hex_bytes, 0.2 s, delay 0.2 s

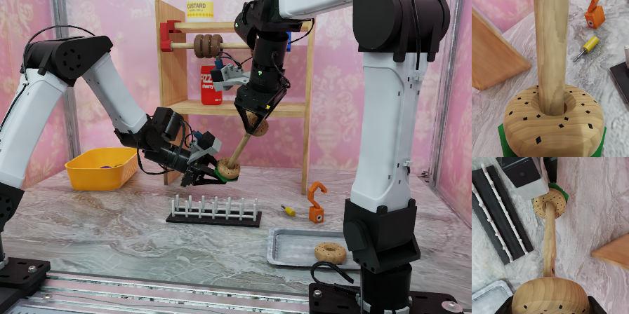R 43 136 823, -12 88 46, 49 -35 80, 55. L -33 292 937, 92 40 3, -20 51 -83, 20. Camera 358, 0 25 97, 100 0 0

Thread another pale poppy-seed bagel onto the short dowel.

8018008068008008008C4800800800800800800EB2
